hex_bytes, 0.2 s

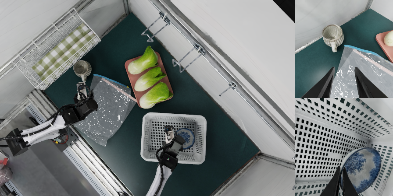R 141 1320 -111, 23 92 33, 93 -31 20, 6. L -342 1278 156, 2 69 73, 100 -4 2, 48. Camera 1398, -1 100 9, 100 1 0

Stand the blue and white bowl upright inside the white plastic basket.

7F47E883881E7F0807FFF80A7C284086281E7BB7A3
